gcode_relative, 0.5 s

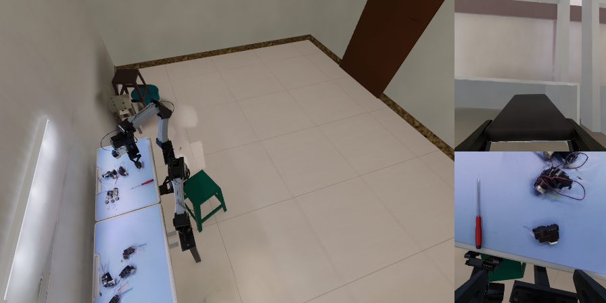R 209 -211 318, 16 4 -99, 26 -97 0, 92. L 81 -79 49, 86 0 -51, -4 100 -7, 77. Camera -94 800 1466, -20 -59 -79, -95 32 0

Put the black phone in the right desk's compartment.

T1 G91 G1 X0.0 Y0.0 Z0.0 A0.0 B0.0 C0.0 S92.2
T2 G91 G1 X33.8 Y2.1 Z-8.9 A0.3 B-0.6 C0.0 S35.6
